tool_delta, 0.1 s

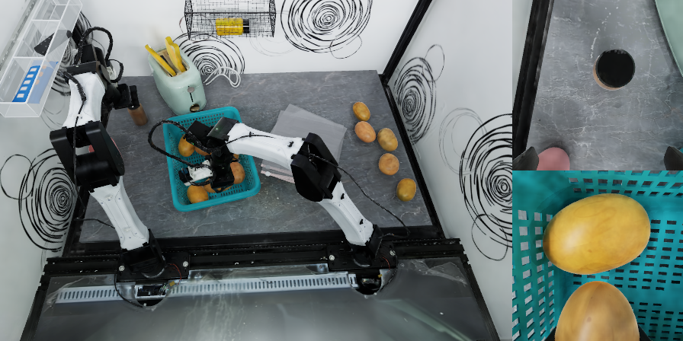R -117 832 425, -19 98 -11, -31 4 95, 50. L -431 733 655, -11 91 41, 97 0 26, 91. Camera 901, 1 87 49, 100 -1 0

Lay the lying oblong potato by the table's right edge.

R500490415494506511467 L500500500500500500500
